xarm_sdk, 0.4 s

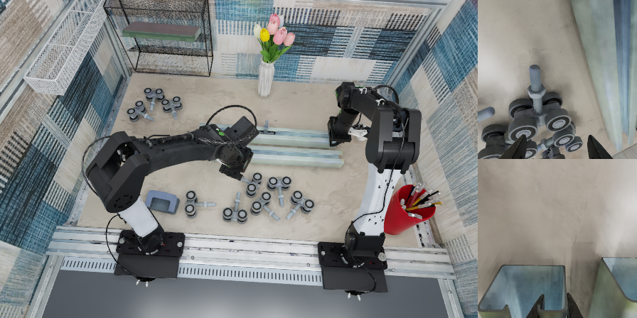R 405 -291 30, -1 0 -100, -100 1 1, 17. L 235 37 97, 21 -30 -93, 87 -38 32, 49. Camera -191 41 877, 51 1 -86, 6 -100 2
right.set_servo_cartesian([405.0, -291.0, 30.4, 179.5, 0.2, -90.6])
right.set_gripper_position(159)
left.set_servo_cartesian([235.3, 36.6, 96.5, 161.2, 10.5, 62.6])
left.set_gripper_position(460)

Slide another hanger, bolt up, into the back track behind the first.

right.set_servo_cartesian([405.2, -290.7, 25.3, 179.2, 0.4, -90.7])
right.set_gripper_position(60)
left.set_servo_cartesian([217.7, 49.6, 88.7, 165.5, 10.8, 62.6])
left.set_gripper_position(467)
